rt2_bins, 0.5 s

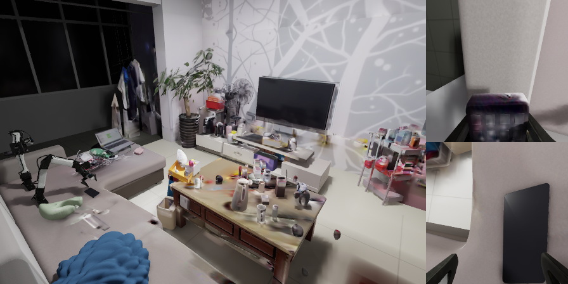R 404 -398 95, 24 -45 -86, -97 -15 -20, 93. L 107 566 295, 12 31 -94, 6 -95 -31, 53. Camera -313 -2601 1367, 71 59 -39, 64 -77 0

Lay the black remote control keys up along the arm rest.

0 128 129 128 128 128 129 0 120 147 124 127 126 127 223
